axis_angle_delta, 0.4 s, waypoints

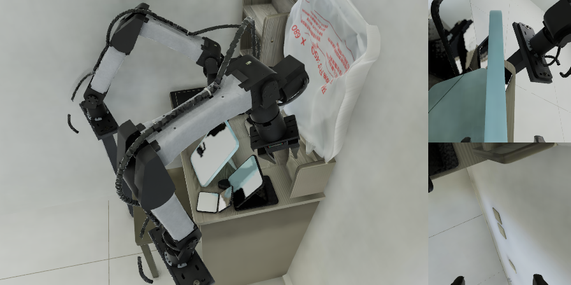R 275 -339 266, 32 -25 -91, 76 -51 41, 47. L 272 -70 140, -46 -79 -41, -80 18 57, 42. Camera -105 -642 832, 36 56 -75, 84 -54 0

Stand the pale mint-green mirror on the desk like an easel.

right position: 0.0 0.0 0.0; gripper: 4.7
left position: 2.9 6.9 5.6; rotation: 0.85 -0.33 0.41 6.3; gripper: 5.0
